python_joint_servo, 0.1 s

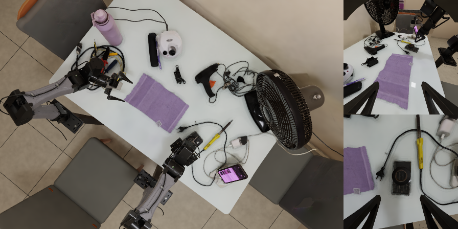R joints 1 70 49 -44 5 11, 280 -314 115, 41 -7 -91, -19 -98 -2, 84. L joints -16 82 50 -4 53 29, 313 81 194, 24 -90 -37, -96 -27 2, 91. Camera 296 -205 1320, 6 4 -100, 62 -79 0
right.servo_j([0.016, 1.221, 0.857, -0.776, 0.089, 0.199])
right.gripper.move(0.084)
left.servo_j([-0.284, 1.430, 0.871, -0.067, 0.920, 0.513])
left.gripper.move(0.091)

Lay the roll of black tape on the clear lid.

right.servo_j([0.017, 1.220, 0.858, -0.782, 0.098, 0.203])
left.gripper.move(0.092)
